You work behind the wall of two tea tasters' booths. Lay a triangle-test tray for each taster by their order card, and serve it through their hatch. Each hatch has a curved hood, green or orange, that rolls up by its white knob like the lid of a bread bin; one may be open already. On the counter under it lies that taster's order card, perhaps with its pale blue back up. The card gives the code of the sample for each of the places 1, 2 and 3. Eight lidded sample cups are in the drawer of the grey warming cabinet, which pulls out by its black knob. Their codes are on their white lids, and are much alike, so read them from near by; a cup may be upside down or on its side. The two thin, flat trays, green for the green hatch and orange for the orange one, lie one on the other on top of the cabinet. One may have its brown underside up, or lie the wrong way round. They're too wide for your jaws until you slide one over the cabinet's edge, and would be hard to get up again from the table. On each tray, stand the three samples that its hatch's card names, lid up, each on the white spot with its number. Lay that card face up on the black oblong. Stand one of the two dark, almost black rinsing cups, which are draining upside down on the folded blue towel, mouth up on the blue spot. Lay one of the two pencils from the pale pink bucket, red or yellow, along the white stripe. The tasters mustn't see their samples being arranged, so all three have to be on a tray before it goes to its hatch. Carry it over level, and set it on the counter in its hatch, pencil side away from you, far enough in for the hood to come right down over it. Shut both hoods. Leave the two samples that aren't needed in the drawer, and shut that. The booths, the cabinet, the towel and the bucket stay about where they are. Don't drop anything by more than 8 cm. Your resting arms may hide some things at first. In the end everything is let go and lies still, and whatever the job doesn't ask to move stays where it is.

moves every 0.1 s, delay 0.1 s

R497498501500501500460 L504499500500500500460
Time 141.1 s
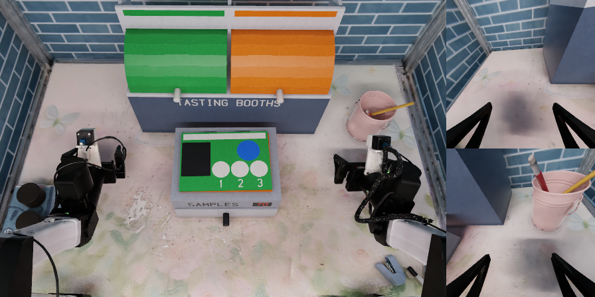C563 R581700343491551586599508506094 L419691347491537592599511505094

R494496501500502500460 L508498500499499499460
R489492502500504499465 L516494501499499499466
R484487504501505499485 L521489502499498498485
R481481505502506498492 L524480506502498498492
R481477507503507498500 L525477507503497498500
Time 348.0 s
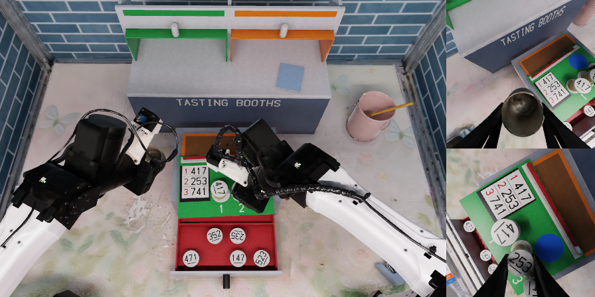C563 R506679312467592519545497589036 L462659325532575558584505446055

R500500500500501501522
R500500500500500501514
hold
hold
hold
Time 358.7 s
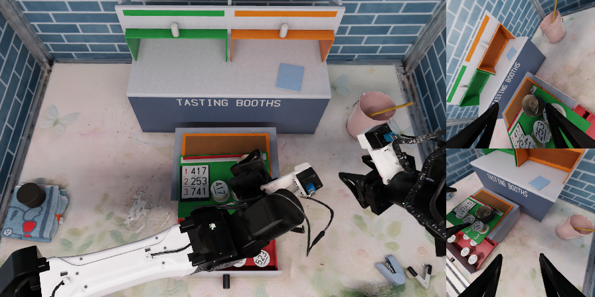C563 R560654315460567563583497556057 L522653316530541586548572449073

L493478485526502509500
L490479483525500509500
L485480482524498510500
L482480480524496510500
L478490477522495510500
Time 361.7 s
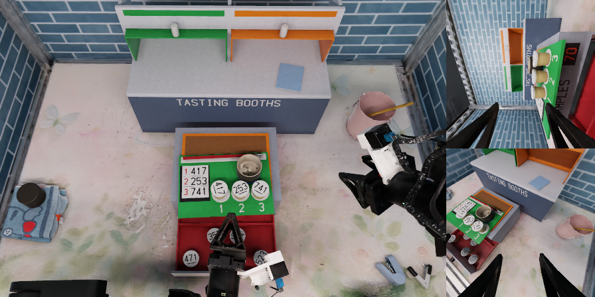C563 R560654315460567563583497556057 L505668292516499599499600501073

hold
L500504501500499499495
L499507501500498498495
L499516503500497497490
L497521505500495496490
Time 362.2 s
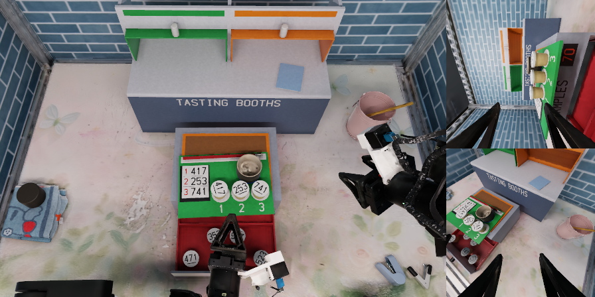C563 R560654315460567563583497556057 L505669292516499599500600501067

L497526509500494497490
L497525511500494497490
L497518511500494497490
L498510515500495497490
L500504516500496496490
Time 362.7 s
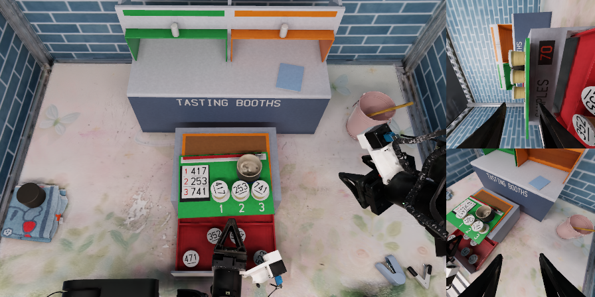C563 R560654315460567563583497556057 L505681294511500599497600501047

L501500516500497496490
L502500515500498497490
L503500513500499497490
L504500513500499497492
L504500513
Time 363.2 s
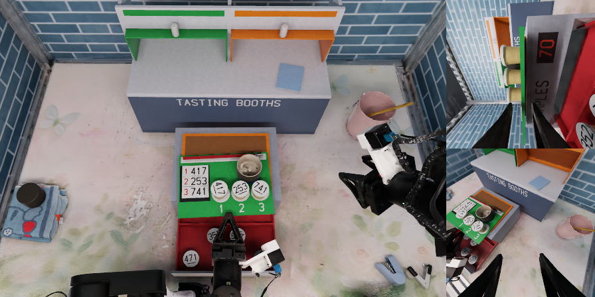C563 R560654315460567563583497556057 L504683298507500600497600500029

L504499513500499498500
L504500512
L505499509
L505500507
L504499505
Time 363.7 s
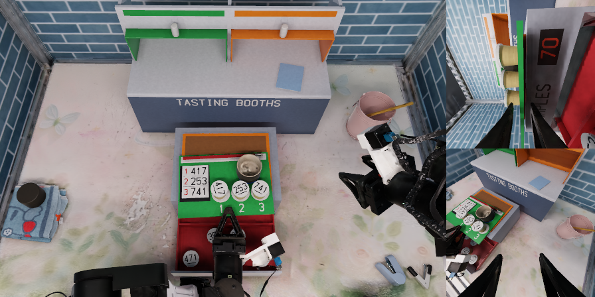C563 R560654315460567563583497556057 L504683301505500600497600500027

L504499505
L504499505
L504499505
L503500504
L502501502
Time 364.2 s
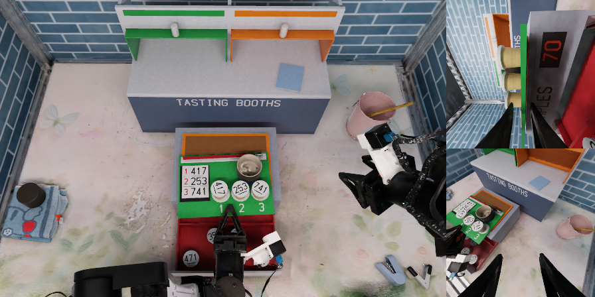C563 R560654315460567563583497556057 L505683302505500600499600500027

hold
hold
hold
hold
L499500500500500500474
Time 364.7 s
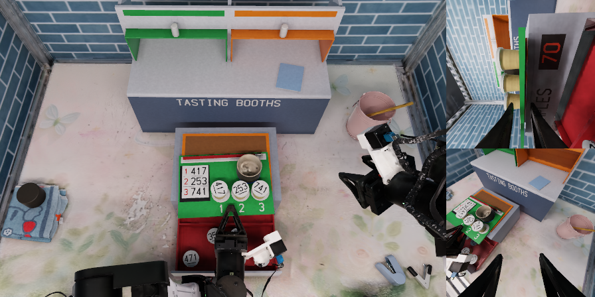C563 R560654315460567563583497556057 L505683303506500600499600500027

L499499500500500500474
L499499500500500500491
L499500500
hold
hold
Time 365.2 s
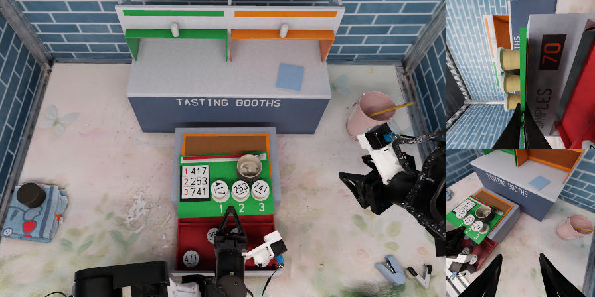C563 R560654315460567563583497556057 L505683303506500600499600500005

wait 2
L499498500
L499496500
L499492499500499502496
L499487499500499503496
L499479499499500504496
L500472499499500505496
L500458499500499500496
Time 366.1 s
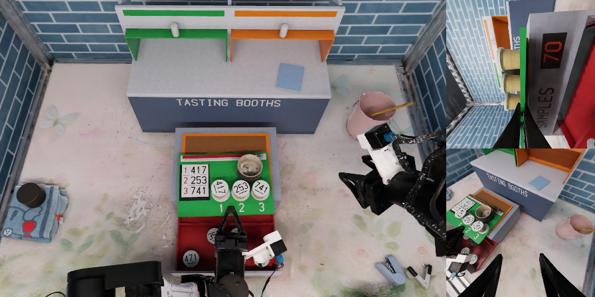C563 R560654315460567563583497556057 L505681302506501600494600499005

L500447499501499495496
L502452499502499492496
L501462499502500491496
L501477499501500493496
L501485499501499495496
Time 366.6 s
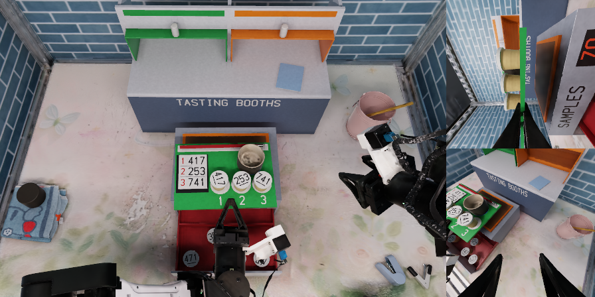C563 R560654315460567563583497556057 L505669302506501600495600500005

L501484499501499494496
L501482499501499492496
L501482499501500492496
L501481499502500491496
L501482499502500491496
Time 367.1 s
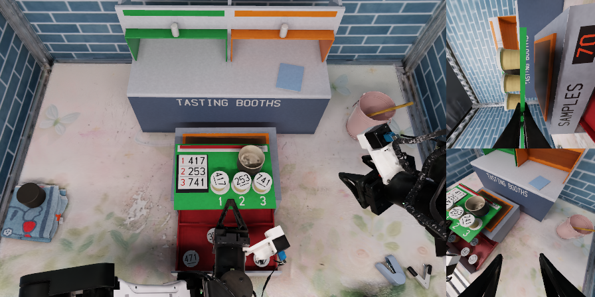C563 R560654315460567563583497556057 L505670302506502600491600499005

L501487499501500493496
L501493499501500496496
L500496499
hold
L500502499
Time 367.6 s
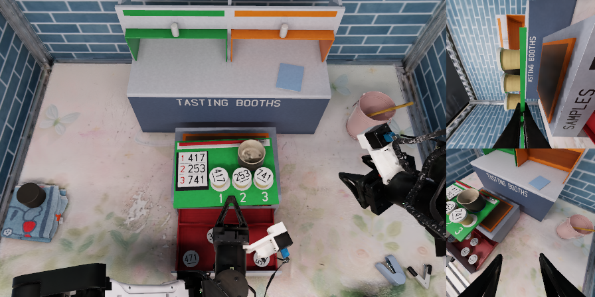C563 R560654315460567563583497556057 L505665302506500600500600500005

L500503499
L500503500
L500503500
L500504500
L500504500
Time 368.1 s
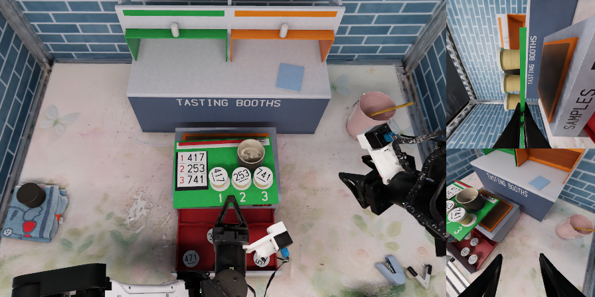C563 R560654315460567563583497556057 L505665302506500600500600500005

L500504500
L500504500
L500504500
L500503500
L500502500
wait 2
L498500504
L497499509500501501496
L494496517499503501496
L490494526499504502496
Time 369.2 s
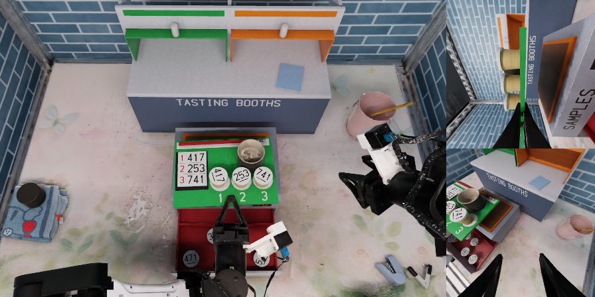C563 R560654315460567563583497556057 L505665303505500600499600500005

L487489532499505501496
L486485533500506500496
L486484533500507499496
L486485532500507499496
L486486533500507499496
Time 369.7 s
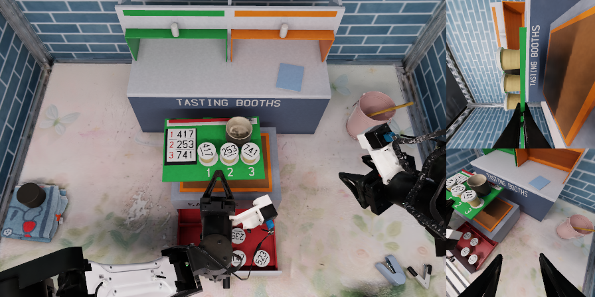C563 R560654315460567563583497556057 L498663317506501600496600499005

L486485533500508498496
L485487533501508498496
L485487533501508497496
L485488532502507497496
L486488532502507496496
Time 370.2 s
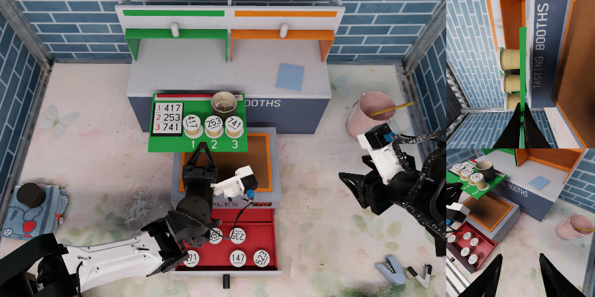C563 R560654315460567563583497556057 L490662333508502600496600498005

L485488533503507496496
L485489535503506496496
L492489526503506496496
L495490525504505496496
L497488523505505495496
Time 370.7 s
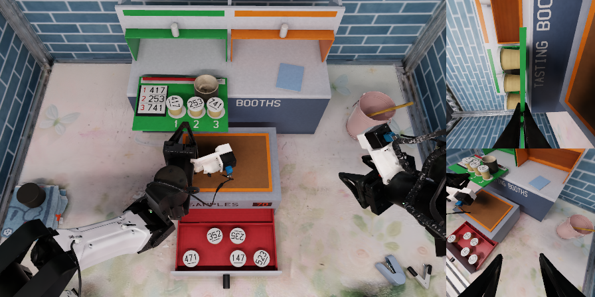C563 R560654315460567563583497556057 L480664345509504599495600496005

L497485525505504495496
L495483521506503494496
L497485518506502495496
L500487514506502495496
L501489514506502495496
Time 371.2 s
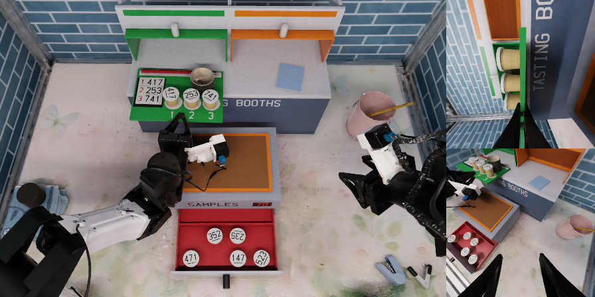C563 R560654315460567563583497556057 L478666353511505599496600496005

L500489513505502496496
L500490512505501496496
L499491511504501497496
L500490509504501497496
L499492508503500498496
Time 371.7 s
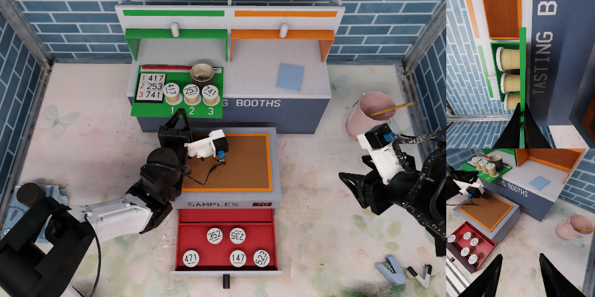C563 R560654315460567563583497556057 L477667356512503599497600497005

L499494507503500498496
L499494507503500498496
L499493506
L499493505
L499493505
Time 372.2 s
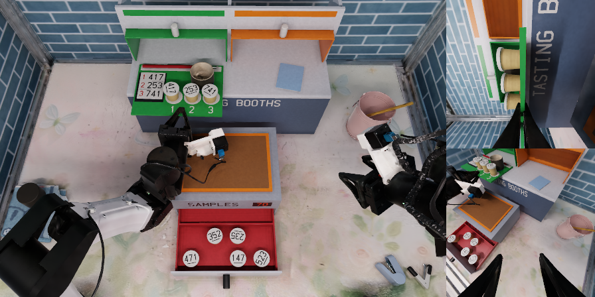C563 R560654315460567563583497556057 L477667357512502599498600498005

L499492505
L499492504
L500492504
L501493502
L502493501
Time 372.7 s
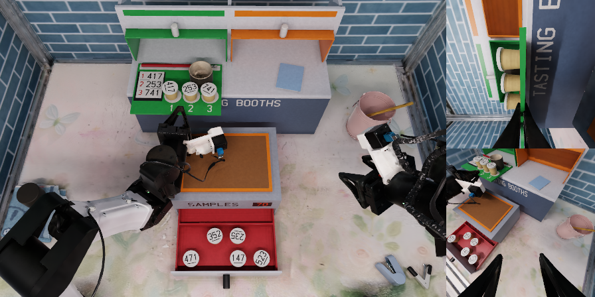C563 R560654315460567563583497556057 L477667358512502599498600498005

L502493500
L501494500
L501495500
L500495500
L500495499
L500496499
L500496499
L500496500
L500496500
L500496499
L500496499
L500497500
L500497500
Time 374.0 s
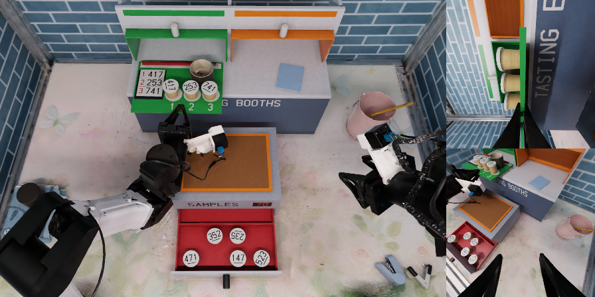C563 R560654315460567563583497556057 L477666358512501599499600499005

L500498500
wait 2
L500499501
L500499503
L500500506
L499502509
L499505509
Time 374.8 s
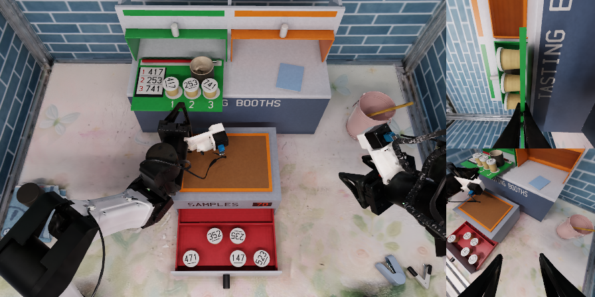C563 R560654315460567563583497556057 L478664359512499599500600501005

L499511509
L500516509497500502496
L501519509496500503496
L500518510496500502496
L500517510497500502496
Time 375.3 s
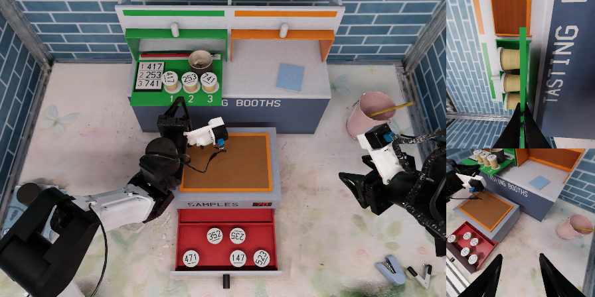C563 R560654315460567563583497556057 L477663362511498599501600502005

L499518510497500502496
L500519511496500502496
L500518511497501502496
L500515511497501502496
L500515508497501502496
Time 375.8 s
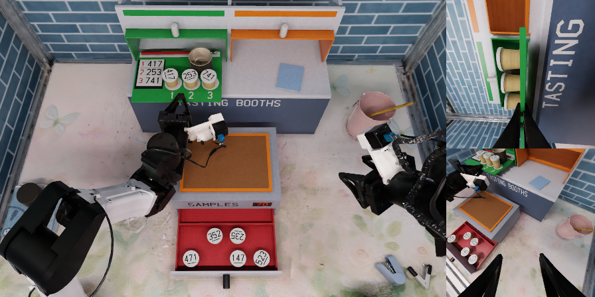C563 R560654315460567563583497556057 L477664365511498599501600502005

L501514505497501502496
L501515503496501502496
L501516502496500502496
L501516502496500502496
L501515502497500502496
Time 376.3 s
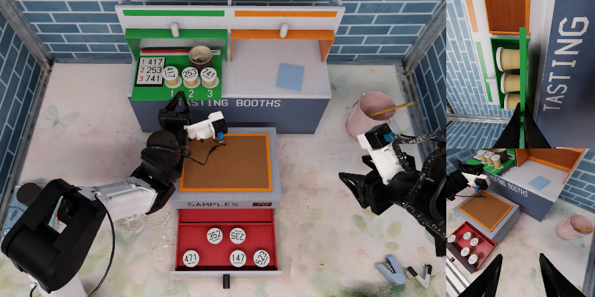C563 R560654315460567563583497556057 L477665366511498599501600502005

L500511501497500502496
L500505500
L499501500
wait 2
L499501500499500500522
L499501500499500500522
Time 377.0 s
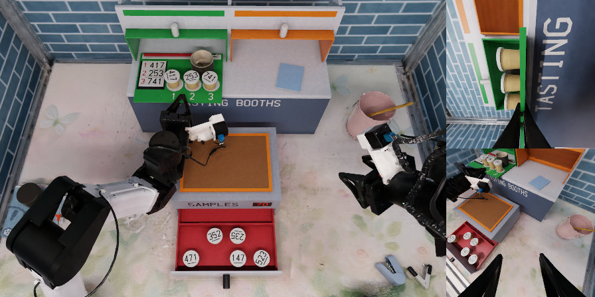C563 R560654315460567563583497556057 L477668367512500599499600500005

L499501499499500500516
L499505498
L500506497
L500506498
L499506493
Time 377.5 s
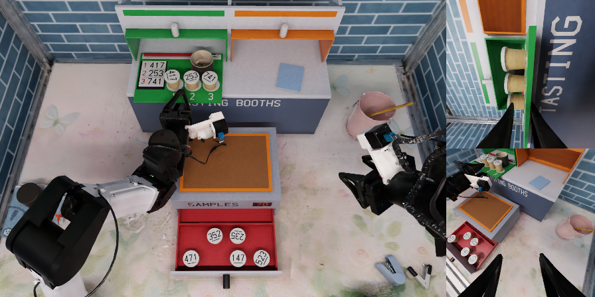C563 R560654315460567563583497556057 L477666367511499599500600501025

L499506488498499501500
L499507479496500501500
L500508473494501500500
L503511475487505500500
L505514480481508500500
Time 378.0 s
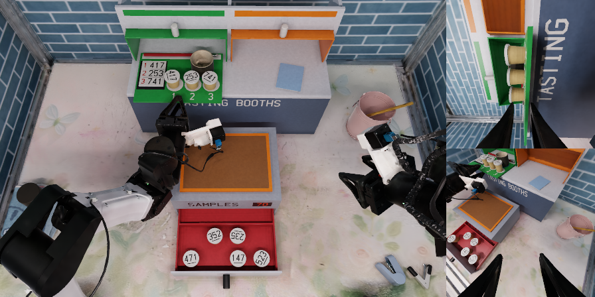C563 R560654315460567563583497556057 L476666362513501599500600499025

L504515486476510500500
L506518488472512499500
L505515491471513498500
L505509491470514497500
L506505489470515496500
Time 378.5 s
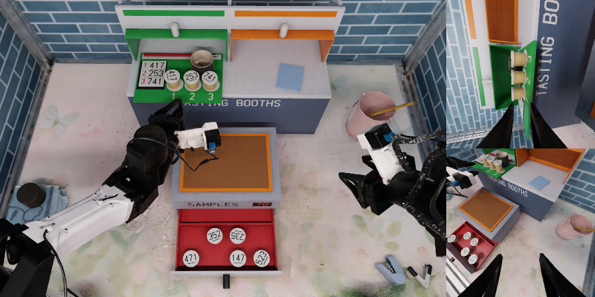C563 R560654315460567563583497556057 L476662357525521594502597478025

L506503487469515495500
L506501486469515494500
L506500486468515494500
L505497488473513494500
L505495491478511495500
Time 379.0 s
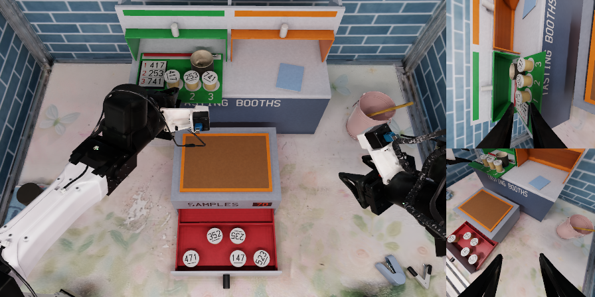C563 R560654315460567563583497556057 L476651357542542581504588453025

L505506494476511494500
L505515497472511493500
L505522501470509490500
L506524500470508488500
L508528497471507486500
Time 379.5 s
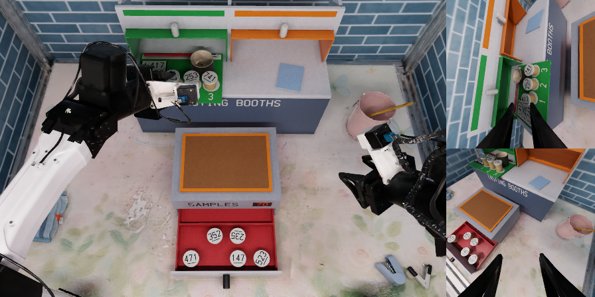C563 R560654315460567563583497556057 L475642360554551567507576436025

L508528497471507485500
L508530497472506485500
L507530497472506484500
L507533497472506484500
L506533497472505485500
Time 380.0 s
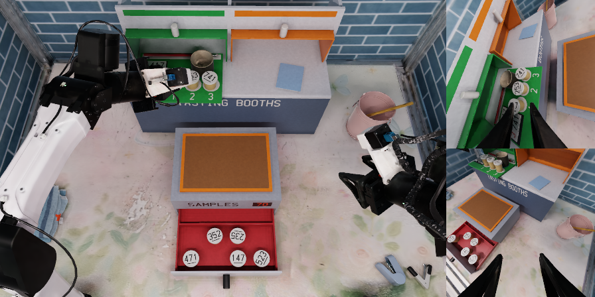C563 R560654315460567563583497556057 L475647362566557549515554417025

L506528496478504488500
L506525495480504490500
L506522495482504491500
L505522497483504492500
L503524498484503493500
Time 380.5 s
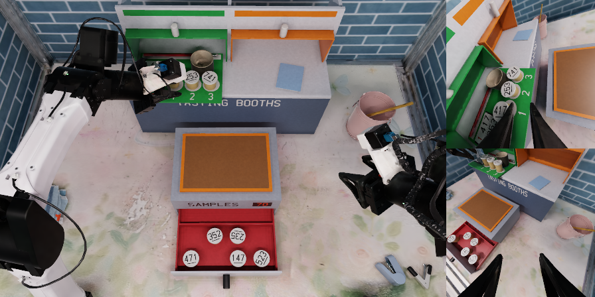C563 R560654315460567563583497556057 L475653363575556536518535408025

L503524497484503493500
L503522498487502495500
L502520500489502496500
L502518499491502498500
L502516499492502498500
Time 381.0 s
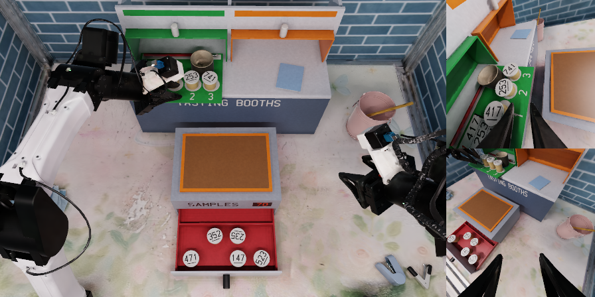C563 R560654315460567563583497556057 L475656364578555530519526405025

L503515498493501498500
L503514497493501499500
L503515498493501499500
L502514498493502499500
L502513498494502499500
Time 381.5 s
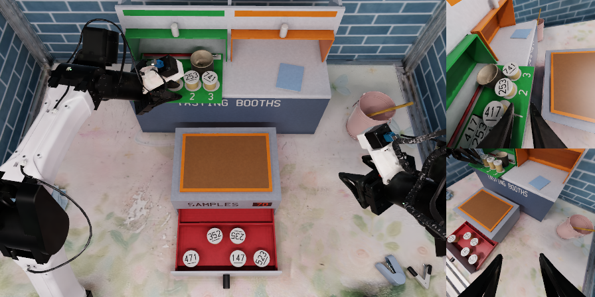C563 R560654315460567563583497556057 L475657364578555529519524405025

L502510498495501499500
L501504497
L500499498
hold
hold
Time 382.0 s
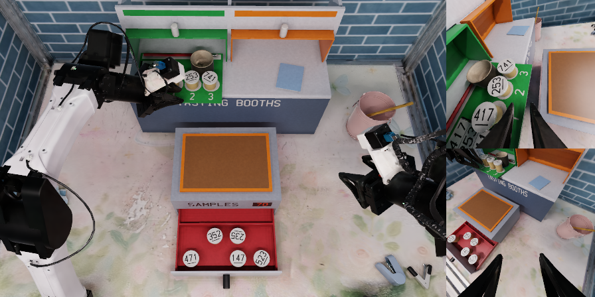C563 R560654315460567563583497556057 L476660364579556525518518403025

hold
hold
L500501501501500500495
L500503502502500500495
L500506503
L500509503
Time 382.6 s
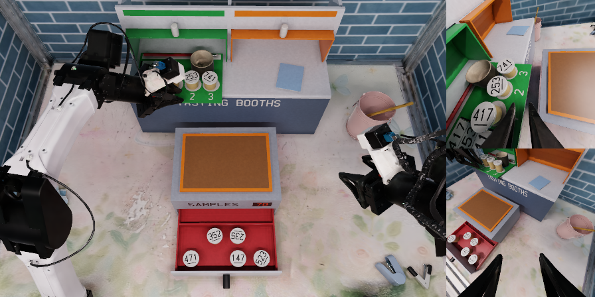C563 R560654315460567563583497556057 L476661364579556525518518403021

L501509504
L501510504
L501507504
L501507503
L501507502501500500500
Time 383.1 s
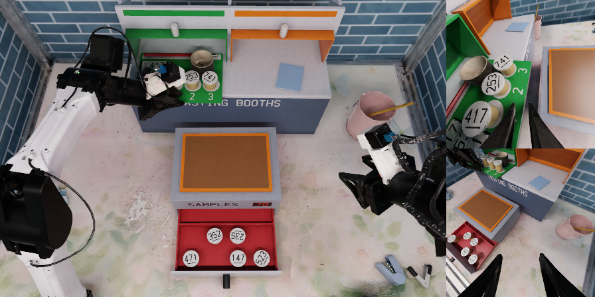C563 R560654315460567563583497556057 L476664364579556525518518403021

L501506502
L501504502
L501503502
L501504502
L501504502
L501504502
L501503502
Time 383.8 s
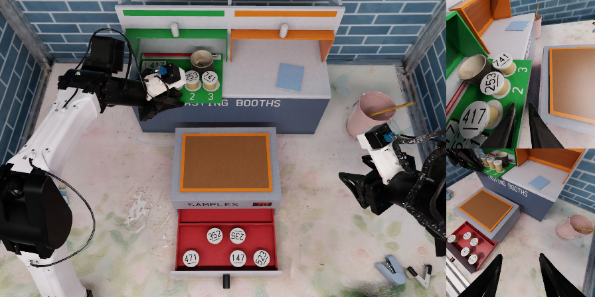C563 R560654315460567563583497556057 L476665364579556525518518403021

L500502501
L500502501
L500502500
hold
L500502500
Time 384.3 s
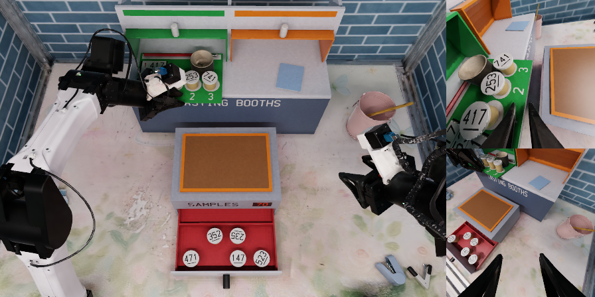C563 R560654315460567563583497556057 L476665365579555526518519404021

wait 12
L500501502
L500500505
L499500510
L498500514
L497500515
L495500516
L494500516
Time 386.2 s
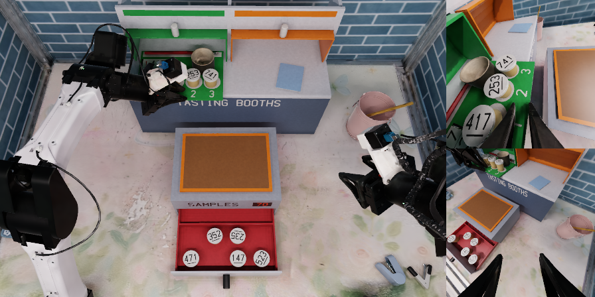C563 R560654315460567563583497556057 L477665369581554524517518403021

L493500517500499503500
L492500517500498503500
L491501518501498503500
L490501518501498504500
L490501519501498504500
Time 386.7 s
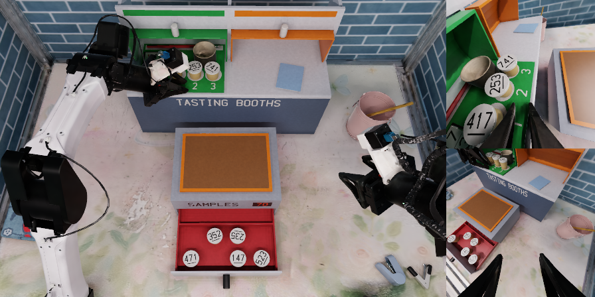C563 R560654315460567563583497556057 L478665375581554523517517403021

L490501519501498504500
L490501517501498504500
L491501512501498504500
L491501507501498503500
L492498503501498503500
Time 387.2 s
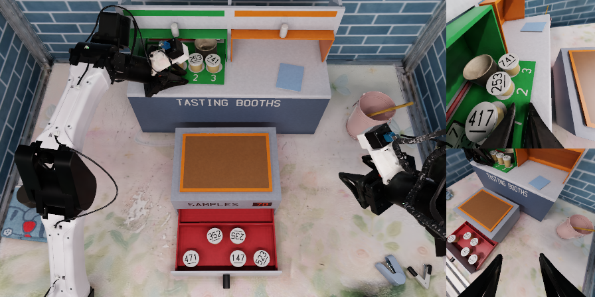C563 R560654315460567563583497556057 L477665381581554524517517403021

L492494503501498503500
L492486497501498503500
L492477492501498503500
L493469484502499503500
L494460476502499503500
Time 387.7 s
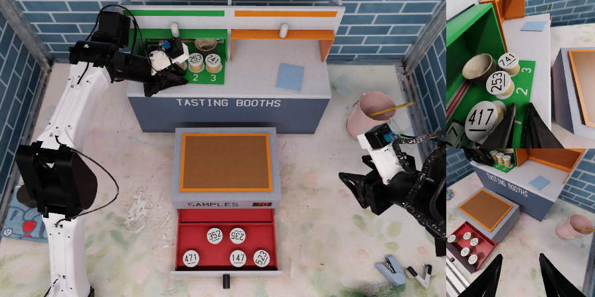C563 R560654315460567563583497556057 L477665380580555523517516403021

L495461478503499502500
L496463483505499502500
L497470489505499501500
L497478493504499501500
L497481493504500501500
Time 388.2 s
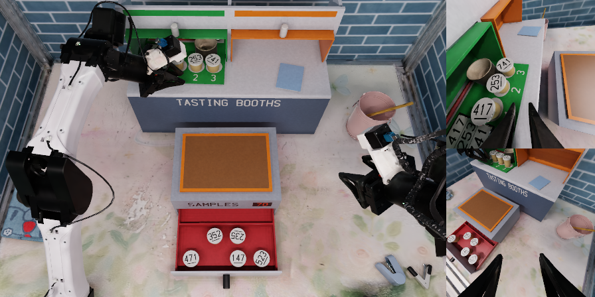C563 R560654315460567563583497556057 L476660376579556523517515403021

L498479494504500501500
L498479495505500501500
L498482496504500501500
L499488498504500500500
L500495500
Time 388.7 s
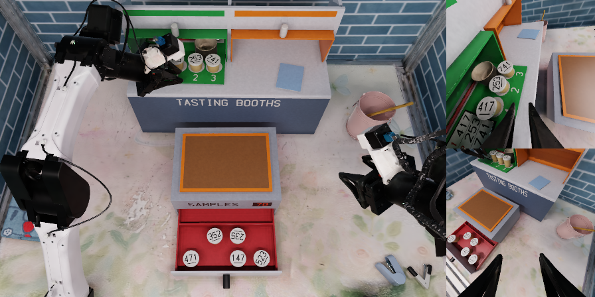C563 R560654315460567563583497556057 L476655374579556524518517403021

hold
L500504503
L500505503
L500505503
L500505502
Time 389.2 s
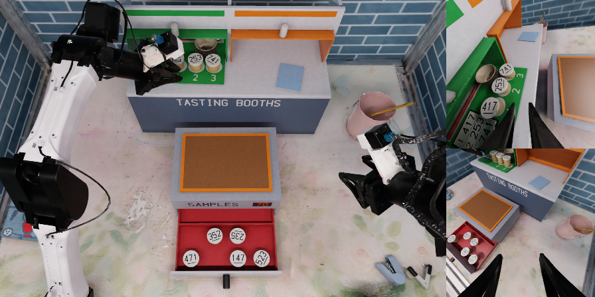C563 R560654315460567563583497556057 L475654374579556525518519403021

L500504502
L500503501
L500502501
L500502501
L500502500
